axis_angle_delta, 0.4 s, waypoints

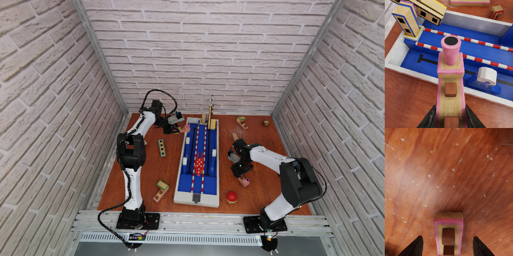R 247 -220 32, -2 -1 -100, 51 -86 -1, 55. L 473 145 145, 16 -69 -70, -97 -22 0, 31. Camera -118 50 890, 63 1 -78, 2 -100 1

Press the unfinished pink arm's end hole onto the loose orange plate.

right position: 0.3 0.1 -1.4; rotation: 0.28 -0.95 -0.09 0.7; gripper: 5.5
left position: -0.1 -0.2 -0.1; rotation: -0.81 -0.03 -0.58 0.4; gripper: 0.0
